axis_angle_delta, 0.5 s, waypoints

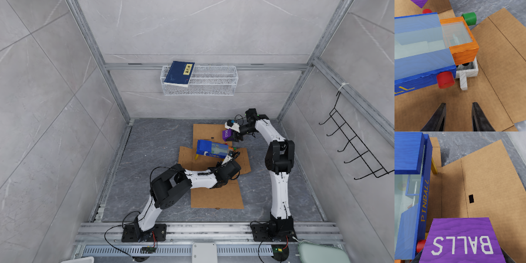R 503 -132 104, 10 77 -63, 99 -9 4, 58. L 328 -109 54, 73 -28 -62, -41 -91 -7, 30. Camera -114 64 889, 64 -1 -77, 0 -100 1

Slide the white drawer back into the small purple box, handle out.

right position: 0.2 0.1 -1.7; rotation: 0.03 1.00 0.03 1.4; gripper: 4.7
left position: 0.0 -0.5 -1.8; rotation: -0.96 0.29 0.01 5.2; gripper: 3.0
